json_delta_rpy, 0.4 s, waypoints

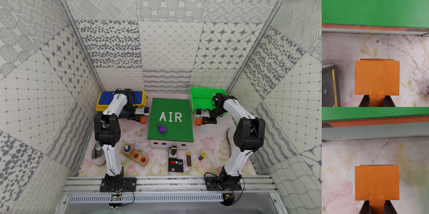R 358 -239 118, 0 42 -91, 99 -10 -5, 16. L 375 213 124, -8 -39 -92, -100 6 6, 16. Camera -132 80 886, 63 -2 -77, -1 -100 2

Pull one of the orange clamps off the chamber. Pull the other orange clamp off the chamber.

{"right": {"position": {"x": -10.4, "y": -29.9, "z": -30.0}, "rotation": {"roll": -1.3, "pitch": -2.6, "yaw": 1.0}, "grip": 0.00}, "left": {"position": {"x": -34.7, "y": 25.4, "z": 10.0}, "rotation": {"roll": -0.2, "pitch": -3.8, "yaw": 0.1}, "grip": 0.00}}
